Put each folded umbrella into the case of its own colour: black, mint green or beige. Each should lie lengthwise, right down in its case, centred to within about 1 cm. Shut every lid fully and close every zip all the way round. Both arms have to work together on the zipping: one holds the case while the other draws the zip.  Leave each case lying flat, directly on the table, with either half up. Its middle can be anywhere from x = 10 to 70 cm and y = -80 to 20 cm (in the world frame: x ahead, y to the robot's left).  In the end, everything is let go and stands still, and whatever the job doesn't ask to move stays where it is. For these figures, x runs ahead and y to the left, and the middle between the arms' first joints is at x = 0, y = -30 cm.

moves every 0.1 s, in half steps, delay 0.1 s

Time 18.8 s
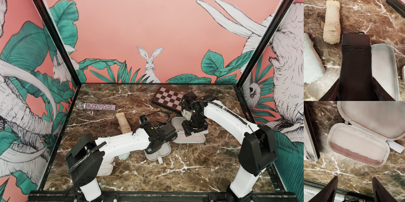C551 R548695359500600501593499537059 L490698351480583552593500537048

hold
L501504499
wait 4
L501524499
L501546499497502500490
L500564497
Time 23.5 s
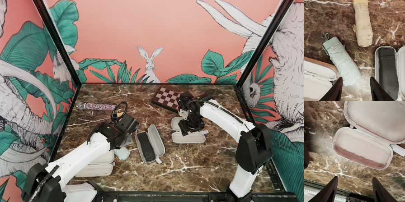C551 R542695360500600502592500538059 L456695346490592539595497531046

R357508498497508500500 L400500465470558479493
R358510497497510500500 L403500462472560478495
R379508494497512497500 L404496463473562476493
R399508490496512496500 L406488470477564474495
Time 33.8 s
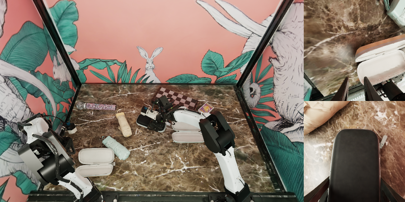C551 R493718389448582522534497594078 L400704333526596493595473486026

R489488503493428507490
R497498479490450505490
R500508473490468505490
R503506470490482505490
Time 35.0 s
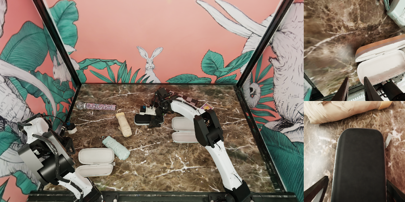C551 R489719393441580498493497600092 L400704333526596493595473486026

R500498494
hold
hold
hold
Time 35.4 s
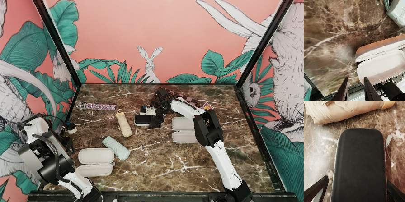C551 R489719392440580496492499600092 L400704333526596493595473486026

R500496503
R499498504
R499498504
R499498504
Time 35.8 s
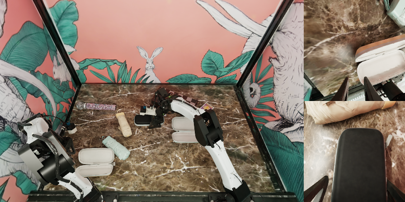C551 R489719392441580496492500600092 L400704333526596493595473486026

R500498506
R499498504
R500498503
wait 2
R501474501
R501450501
R503420503
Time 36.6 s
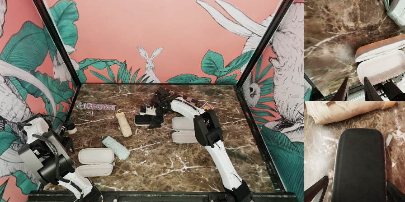C551 R489719392441580495492500600092 L400704333526596493595473486026

R504402501
R527380497
R549362490
R598372486498512493496
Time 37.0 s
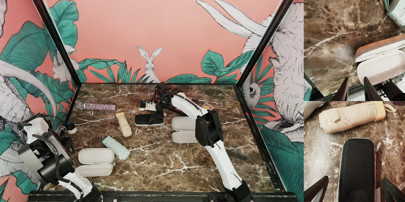C551 R490708392442581495492501600092 L400704333526596493595473486026

R637380485501520487500
R665412481500528482492 L506520502501504501500
R672446482502530477494 L510540504501508501500
R672476482500530473492 L513556506501508501500
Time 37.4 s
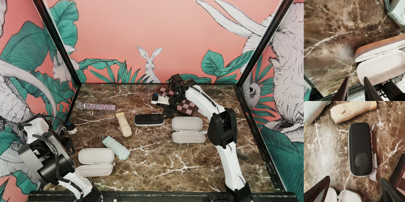C551 R511694391446584498503505600086 L401706332527596493595472486026

R669488485501528472495 L508558515504510504500
R671486486503528470492 L504552520506510505500
R672480484504528471494 L502548518506508505500
R673476483504528471492 L502546515504506504500
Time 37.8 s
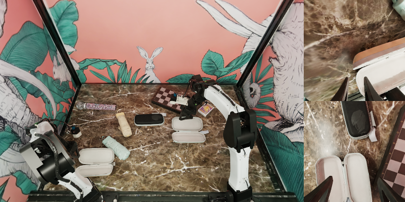C551 R535695389456590502519507598077 L403712332527596492595472484026

R673478480503526470495 L504544514503504503500
R673480477501526469492 L501534514
R673484474500526467494 L499522513
R665484471498524469493 L498514511
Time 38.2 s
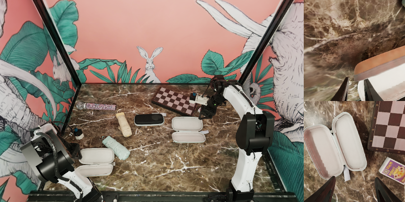C551 R566694388470595507538505592066 L404718332526596492595473482026

R656484470498522469495 L499510510
R601484474499512477500 L500510508501502501474
R551484479501504484500 L502510507500502500474
R515482484501498490500 L503510505500502500490
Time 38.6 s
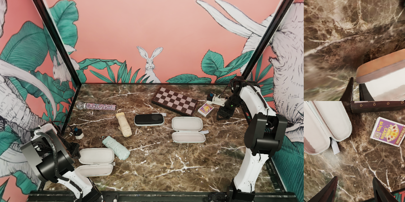C551 R589694387483598508551502586061 L404718333525597493595474482006

R504482487502496494500 L502508504
R502480489502498494500 L502508504
R501480490504498496500 L500508503
R501482490504498496500 L500508503
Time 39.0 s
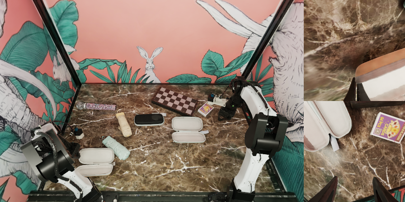C551 R590694386484598508550501586061 L404718333525597493595474481002

R498488493 L500508503
R498498496 L500508503
R500504500 L500508503
R500506500 L500506503
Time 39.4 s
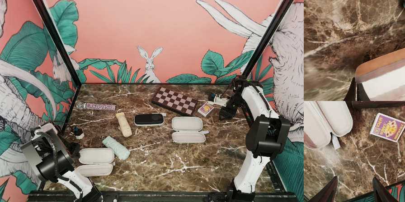C551 R590691385486599509549499587061 L404718333525596493595474481002

L500506503
L500506503
L500506503
L500506503
L500506503
L500506503
L500506503
L500506503
L500480503
L500454503
L503428503
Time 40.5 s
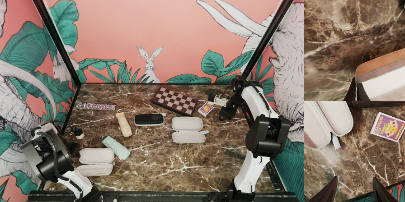C551 R590692385486599509549499587061 L404718333525596493595474481002

L504404498
L544406496500494500498
L583414494500490497498
L623434492498484496498
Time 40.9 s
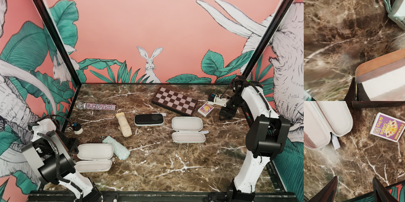C551 R590692385486599509549499587061 L404710336524597494595476480002

L640452491497478492498
L645468490495474493498
L640476496495474493498
L636482501500472494498
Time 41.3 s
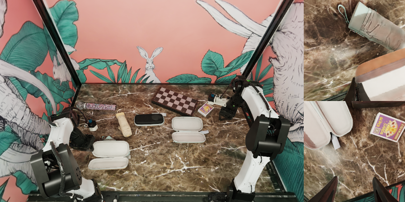C551 R590692385486599509549499587061 L427703336524597493595476481002

L632486508501472496498
L631488512504472496498
L631488518504472496498
L626494518507470495498
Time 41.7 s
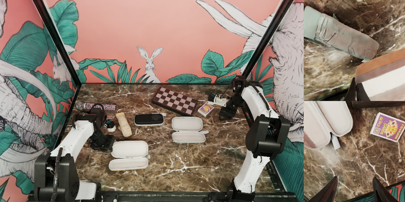C551 R590692385486599509549499587061 L450704335524597492596475484002

L620500521507472495498
L603518522504474496498
L591532525504476496498
L569538524505480497498
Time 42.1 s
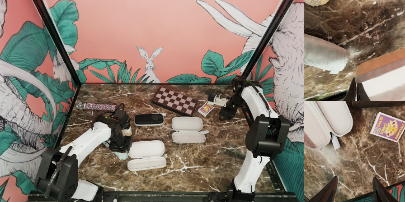C551 R590692385486599509549499587061 L470706335524597492596475489002

L557536526508484497498
L536530529511486497498
L523528528511490497498
L511526526511492497498
